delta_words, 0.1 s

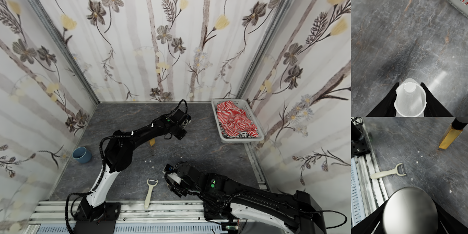R -4 697 176, -60 75 28, 42 0 91, 68. L 42 737 465, 34 88 32, 70 -1 -72, 43. Camera 804, 1 77 63, 100 -1 0

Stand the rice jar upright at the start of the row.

R right 0 tipaway 0 close 12 L right 48 down 6 near 21 tipaway 4 cw 4 tipright 3 close 6
